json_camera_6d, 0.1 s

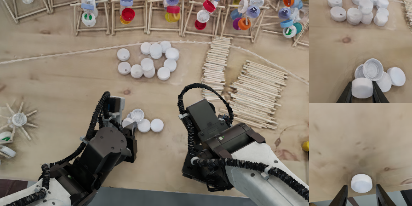R 108 157 661, -5 37 93, 94 34 -9, 43. L -64 54 698, 32 -46 83, 95 14 -29, 29. Camera 699, 0 -31 -95
{"right": {"position": [0.108, 0.157, 0.661], "rotation": [0.349, -0.863, 0.366, 0.936, 0.341, -0.088], "gripper": 0.043}, "left": {"position": [-0.064, 0.054, 0.698], "rotation": [-0.013, -0.877, -0.480, 0.948, 0.142, -0.285], "gripper": 0.029}}

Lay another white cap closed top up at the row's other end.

{"right": {"position": [0.107, 0.155, 0.660], "rotation": [0.367, -0.856, 0.363, 0.929, 0.358, -0.094], "gripper": 0.043}, "left": {"position": [-0.061, 0.051, 0.693], "rotation": [0.018, -0.888, -0.460, 0.949, 0.159, -0.271], "gripper": 0.023}}
